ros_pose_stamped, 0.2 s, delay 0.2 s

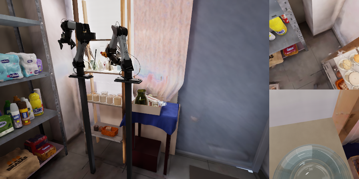R 366 21 69, 77 -16 -62, -19 -98 1, 92. L 95 447 247, 25 55 -80, 91 -41 0, 92. Camera -947 -620 260, 90 32 -31, 33 -94 0
right_pose: {position: {x: 0.3659, y: 0.0206, z: 0.0685}, orientation: {x: 0.897, y: -0.084, z: 0.432, w: 0.048}}
right_gripper: {position: 0.0922}
left_pose: {position: {x: 0.0950, y: 0.4474, z: 0.2467}, orientation: {x: -0.796, y: -0.515, z: -0.268, w: 0.171}}
left_gripper: {position: 0.0922}

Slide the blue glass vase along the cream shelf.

right_pose: {position: {x: 0.3797, y: 0.0223, z: 0.0724}, orientation: {x: 0.902, y: -0.083, z: 0.423, w: 0.038}}
left_pose: {position: {x: 0.0951, y: 0.4473, z: 0.2467}, orientation: {x: -0.796, y: -0.515, z: -0.268, w: 0.171}}
